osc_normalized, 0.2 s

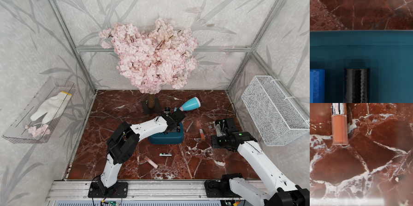R 220 -287 115, 35 -1 -94, -1 -100 0, 38. L 338 -13 85, 46 0 -89, 0 -100 0, 19. Camera -117 60 889, 63 0 -77, 0 -100 0

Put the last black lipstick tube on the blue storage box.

[0.000, 0.000, 0.000, 0.000, 0.000, 0.000, 0.20, 0.004, -0.001, 0.007, 0.000, 0.000, 0.000, 0.70]
